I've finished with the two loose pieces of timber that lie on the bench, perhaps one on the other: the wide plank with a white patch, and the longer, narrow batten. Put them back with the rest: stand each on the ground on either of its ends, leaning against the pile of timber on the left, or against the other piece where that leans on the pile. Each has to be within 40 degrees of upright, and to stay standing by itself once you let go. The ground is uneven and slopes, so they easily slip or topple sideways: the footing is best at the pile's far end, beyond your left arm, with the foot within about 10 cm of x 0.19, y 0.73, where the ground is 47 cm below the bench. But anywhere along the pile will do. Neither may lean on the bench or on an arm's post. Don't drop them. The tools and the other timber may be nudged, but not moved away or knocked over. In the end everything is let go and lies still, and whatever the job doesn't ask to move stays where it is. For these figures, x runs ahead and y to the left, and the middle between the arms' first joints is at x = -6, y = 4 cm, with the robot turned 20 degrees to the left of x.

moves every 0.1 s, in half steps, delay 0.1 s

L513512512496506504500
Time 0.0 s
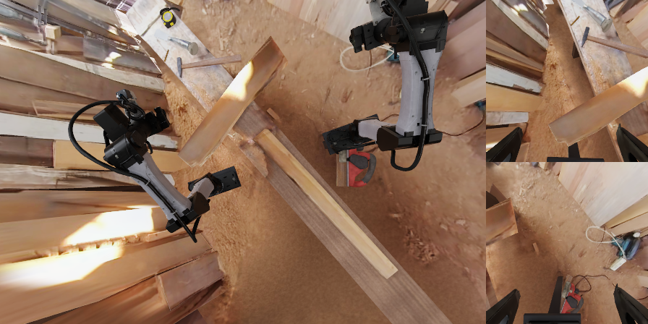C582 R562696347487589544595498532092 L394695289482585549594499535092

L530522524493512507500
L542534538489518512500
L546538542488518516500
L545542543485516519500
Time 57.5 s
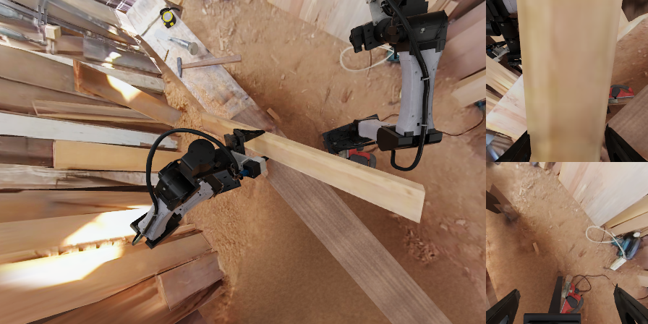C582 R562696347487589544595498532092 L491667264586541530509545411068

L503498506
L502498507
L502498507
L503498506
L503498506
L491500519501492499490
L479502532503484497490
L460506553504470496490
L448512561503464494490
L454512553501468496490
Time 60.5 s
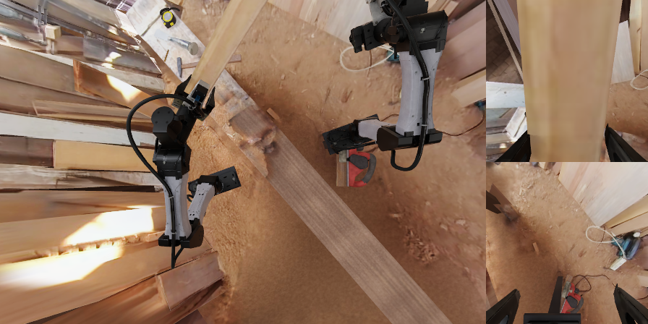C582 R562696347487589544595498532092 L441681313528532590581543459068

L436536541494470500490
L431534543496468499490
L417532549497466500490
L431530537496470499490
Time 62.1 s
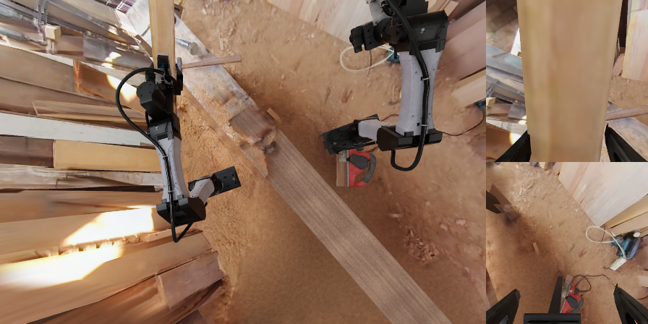C582 R562696347487589544595498532092 L402699335483536592592538502068

L424538509497468500490
L418538513500466500490
L409540514500464500490
L424534507499468499490
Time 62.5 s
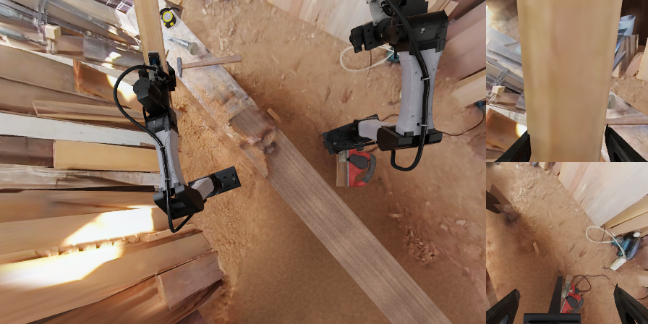C582 R562696347487589544595498532092 L391705338472536589592537514068

L422538502499466499490
L418534504501464501490
L408536506503462500490
L423532498500468500490
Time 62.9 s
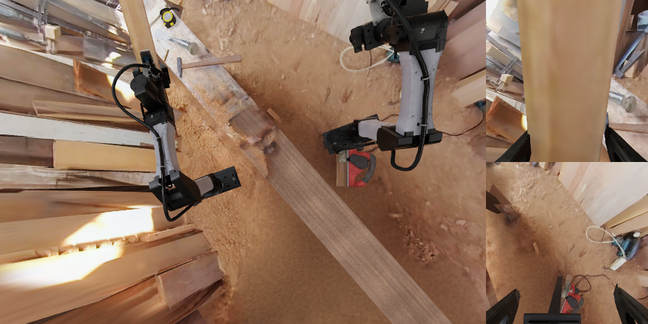C582 R562696347487589544595498532092 L380712341461536585590535527068

L420536495500466500490
L416530497504464501490
L409532499506462503490
L426528492501466501490
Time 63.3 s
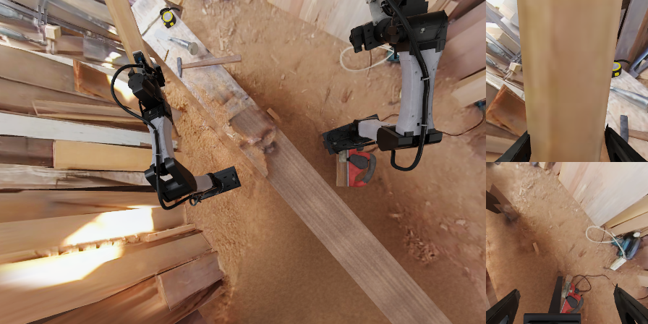C582 R562696347487589544595498532092 L371718342452536580587534537068

L423530490501464501490
L417524490506462503490
L406524493510458504490
L422514491509464502490
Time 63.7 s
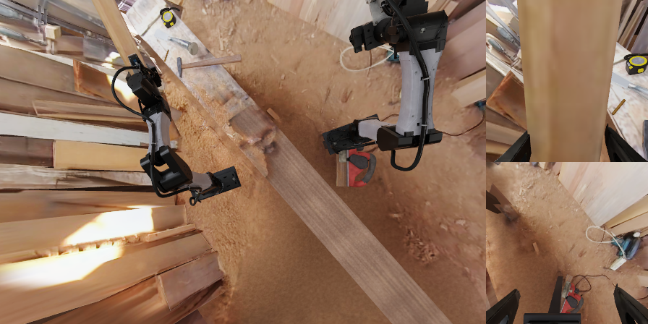C582 R562696347487589544595498532092 L361727342443537574582533547068

L422516488509462502490
L416508491512462505490
L408506495516458506490
L422496491513462506490
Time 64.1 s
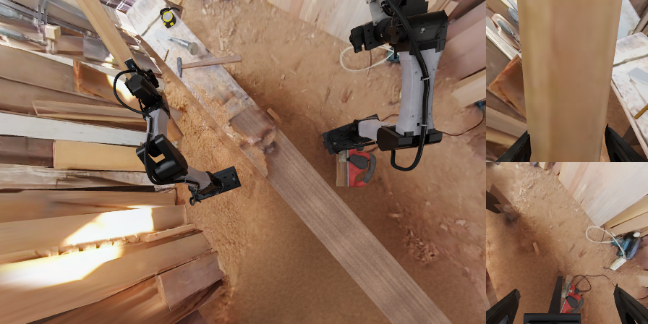C582 R562696347487589544595498532092 L352736341435538566576530558068

L423502487513460506490
L419506486517460508490
L410512489519456509490
L426502484513462506490
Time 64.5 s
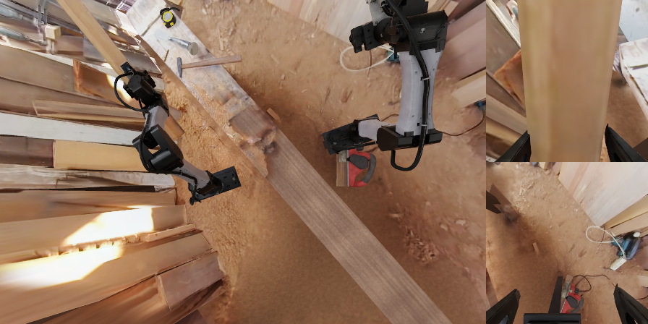C582 R562696347487589544595498532092 L343744340427535558568527568068

L428510478513460506490
L427514480517458508490
L420522481520456507490
L422534476522452506490
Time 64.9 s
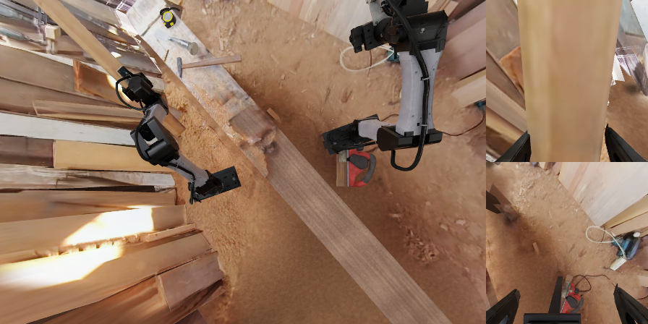C582 R562696347487589544595498532092 L335752339420533550558523578068

L425542470522450506490
L429544468522450506490
L439542469520452507490
L446534470522456509490
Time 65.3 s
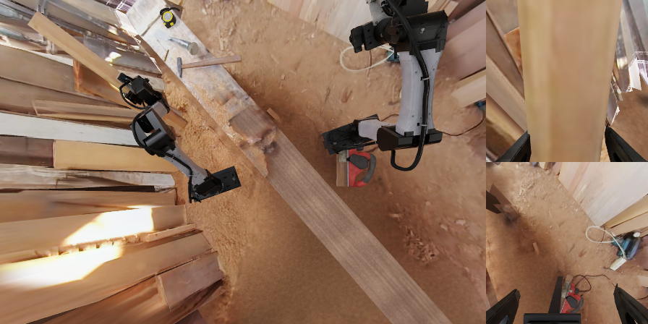C582 R562696347487589544595498532092 L326766337412530537543516589068

L453524471520460510490
L459516474519462509490
L463506475515466508490
L468498476513468509490
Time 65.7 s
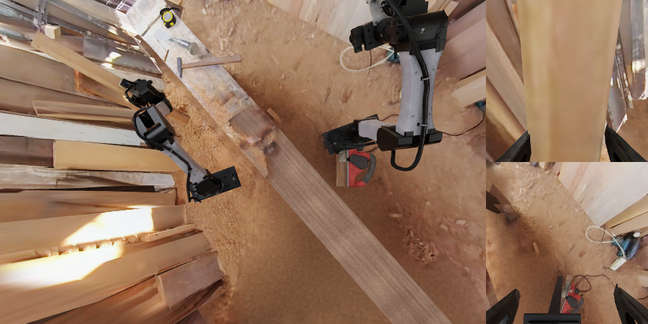C582 R562696347487589544595498532092 L322775336408527529533510594068

L469494477512472508490
L471492479510474509490
L473492479509474508490
L475494477509474508490
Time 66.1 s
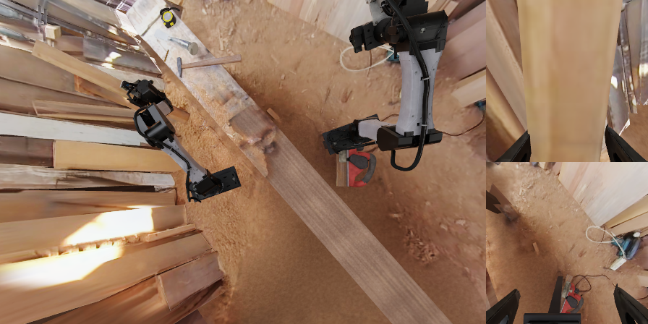C582 R562696347487589544595498532092 L321777335407526526529506596068

L478496477509476508490
L478496477507476507490
L479490478506478508490
L479484481505480507490
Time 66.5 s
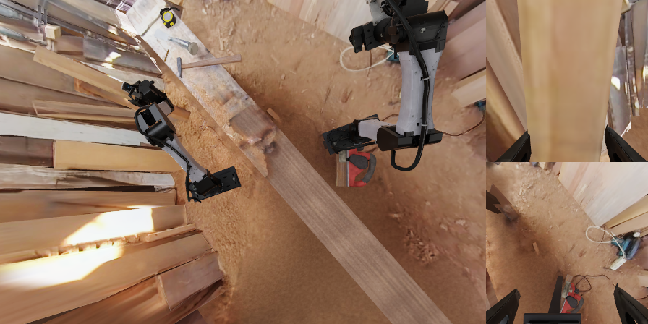C582 R562696347487589544595498532092 L320780335406525524526504597068

L479480481503480508490
L479478481503480508490
L482480481503480508490
L483482480502482507490
